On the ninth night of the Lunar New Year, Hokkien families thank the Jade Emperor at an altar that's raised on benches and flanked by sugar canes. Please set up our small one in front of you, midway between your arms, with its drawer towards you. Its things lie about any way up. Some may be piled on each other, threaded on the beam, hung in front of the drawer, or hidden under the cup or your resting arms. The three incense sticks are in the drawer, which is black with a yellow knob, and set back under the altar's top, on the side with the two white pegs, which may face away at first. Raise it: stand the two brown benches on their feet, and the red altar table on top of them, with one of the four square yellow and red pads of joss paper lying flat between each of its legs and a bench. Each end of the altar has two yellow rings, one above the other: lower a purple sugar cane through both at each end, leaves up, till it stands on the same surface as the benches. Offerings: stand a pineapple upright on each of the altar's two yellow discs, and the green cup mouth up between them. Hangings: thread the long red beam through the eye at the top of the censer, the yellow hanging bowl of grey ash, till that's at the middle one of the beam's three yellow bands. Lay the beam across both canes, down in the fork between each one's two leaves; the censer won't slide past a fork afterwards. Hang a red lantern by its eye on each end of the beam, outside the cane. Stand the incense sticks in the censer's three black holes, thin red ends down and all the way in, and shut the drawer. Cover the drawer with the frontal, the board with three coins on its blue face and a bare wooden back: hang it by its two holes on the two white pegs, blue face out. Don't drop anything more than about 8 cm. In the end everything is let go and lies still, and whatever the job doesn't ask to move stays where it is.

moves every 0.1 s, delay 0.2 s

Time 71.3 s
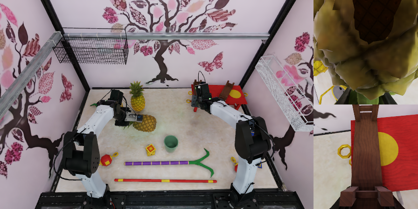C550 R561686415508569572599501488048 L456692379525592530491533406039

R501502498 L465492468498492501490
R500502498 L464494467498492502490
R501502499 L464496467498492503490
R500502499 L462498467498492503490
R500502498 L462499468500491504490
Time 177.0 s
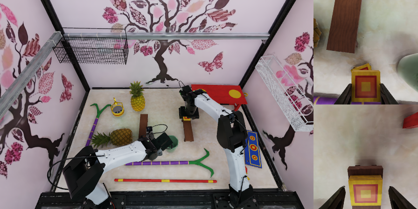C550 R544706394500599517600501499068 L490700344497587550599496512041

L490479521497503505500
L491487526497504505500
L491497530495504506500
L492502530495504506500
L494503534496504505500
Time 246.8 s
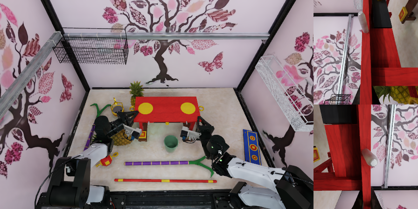C550 R550662367486500599501400500008 L474661373576501565499600500008

hold
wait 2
R500503501 L501505500
R500507501 L501508500
R500512501 L500513500
R500516499500500500493 L500515500
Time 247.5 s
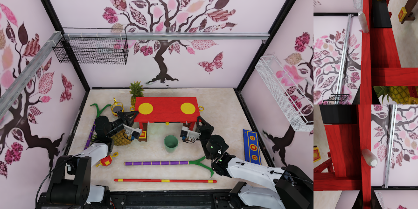C550 R550663367487500599500400500008 L474662373576501565499600500008

R500517498 L501516499
R501515497 L501514499
R501512497 L501511499
R501510497 L501509499
R501507497 L501506499
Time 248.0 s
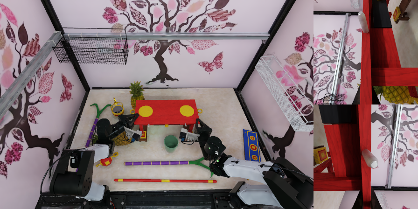C550 R549670368487502599500400502008 L474669373575502566499600498008

R501506497 L501505499
R501507497 L501506499
R501507497 L501506499
R501507497 L501506499
R501506497 L501505499
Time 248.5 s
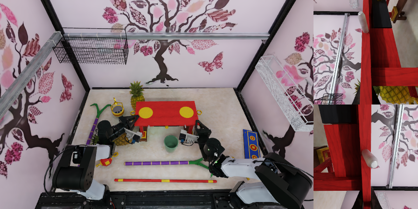C550 R549673368487501599500400501008 L474672373575502566499600499008

R501504497 L501503499
R501503497 L501502499
R501503496 L501502499
R501503496 L501502499
R501503497 L501502499
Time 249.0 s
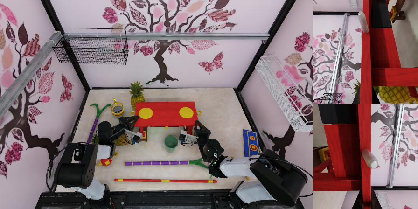C550 R549674368487501599500400501008 L474673373575501566499600500008

R501503497 L501502499
R501503497 L500502499
R500502497 L500502499
R501502497 L500502499
R501503497 L500502500
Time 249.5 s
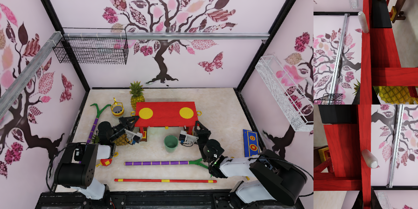C550 R549674367487500599500400500008 L474673373575501566499600500008

R500502497 L500502500
R500503497 L500502500
R501503497 L500502500
R501503497 L500502500
R501503497499499500540 L500502500500500500540
R500503497499499500540 L500502499499500500540
R500504497499499499534 L500505500498500500534
R500511498497499496508 L500512500493500500508
R500514498495499494500 L500515500491500500500
R500517498494499493500 L500517500490500500500
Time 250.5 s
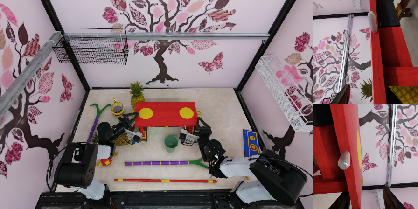C550 R550670367487495599506400495054 L474669373575495566499600509053

R500519498494500493500 L500517500489501499500
R500519498494499493500 L501517500489501499500
R500519498494499493500 L500517500489500499500
R500520498493499492500 L500518501489500499500
R500521498493499492500 L500518501489500499500
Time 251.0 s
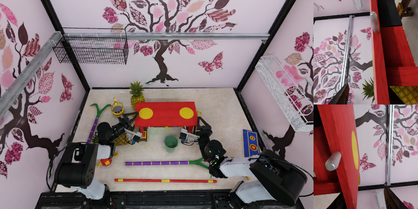C550 R550669367488493599507400494054 L474668373575495565499600510053

R500521498493499492500 L500519501488500499500
R500521498493499492500 L501520501488501499500
R500521498493499492500 L501520501488501499500
R500521498493499492500 L501520501488501499500
R500521498493500492500 L500520501487500499500
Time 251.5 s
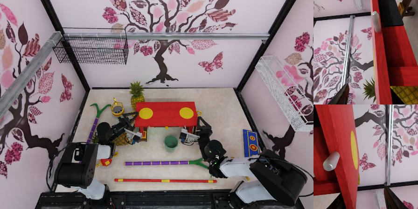C550 R550669367488493599507400494054 L474668373575494565499599511053

R500520498493500493500 L500520501487500499500
R500516499494500494500 L500520501487500499500
R500513499495500494500 L500520501487500499500
R500511499496500495500 L500520500487501499500
R500510499497500496500 L501520500487501499500
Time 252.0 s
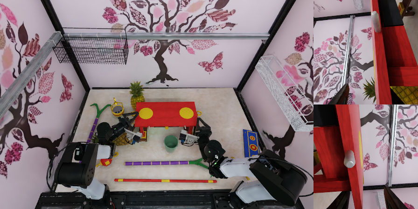C550 R549672367487497599504400498054 L474668373575494565499599511053

R500509499497500496500 L500520500487500499500
R500509499497500496500 L500520501487500499500
R501509499497500496500 L500520501487500499500
R501509499497500496500 L500520501487500499500
R500509499497500496500 L500520500487501499500
R500509499497500496500 L501520500487501499500
R500509499497500496500 L501520501487501499500
R501509499497500496500 L500520501487500499500
R501509499497500496500 L500520501487500499500
R500508499497500496500 L500520501487500499500
R500507499498500497500 L500520501487500499500
R501507499498500497500 L500520501487500499500
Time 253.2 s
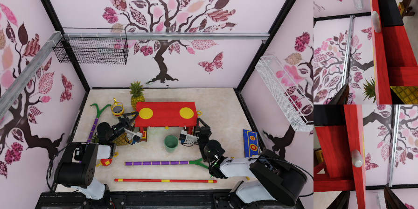C550 R549672367487498599503400499054 L474668373575494565499599511053

R501506499498500497500 L501519500488501499500
R501506499498500497500 L501519500488501499500
R500506499498500497500 L500519500488500499500
R501506499498500497500 L500519501488500499500
R501506499498500497500 L500519501488500499500
R501506499498500497500 L500519500488500499500
R500506499498500497500 L500519500488500499500
R501506499498500497500 L501519500488501499500
R501505499498500497500 L501519500488501499500
R500505499 L501519500488501499500
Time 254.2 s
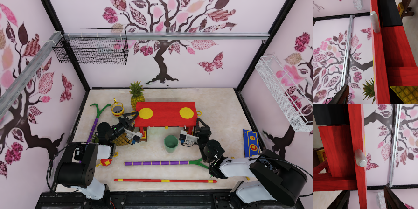C550 R549673367487499599503400499054 L474668373575494565499599510053

R500504499 L500519501488500499500
R500504499 L500519501488500499500
R500504499 L500517501489500500500
R501503499 L500516500490500500500
R501503499 L500515500490500500500
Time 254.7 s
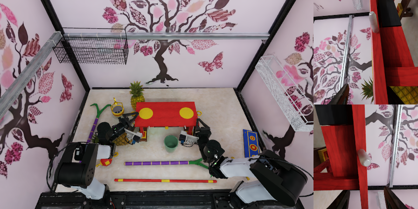C550 R549673367487499599502400500054 L474669373575495565499600508053

R501503500 L500514500491500500500
R500504500 L500512500492500500500
R500504500 L500512500493500499500
R500504500 L500511500493500500500
R500504500 L500511500493500500500
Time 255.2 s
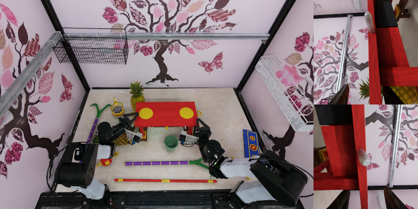C550 R549673367487499599502400500054 L474670373575497566499600506053

R505504499 L497512497493500500500
R509504498 L493512494493500500500
R517503497 L488512489493500500500
R522500497 L483510485493500500500
R524499497 L480508482494500500500
R521501496 L481508481494501499500
R520503496 L482511481492502499500
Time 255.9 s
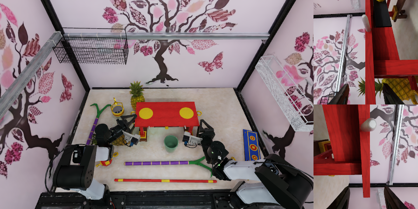C550 R555674366489500599501400500054 L471671370575498566499600505053

R519503496499497499500 L483511482492502499500
R517501497498495500500 L483506489490499497500
R513499498497492502500 L483504494487496494500
R511496500493489506500 L480504502482492490500
R510497501488486511500 L476506508478488487500
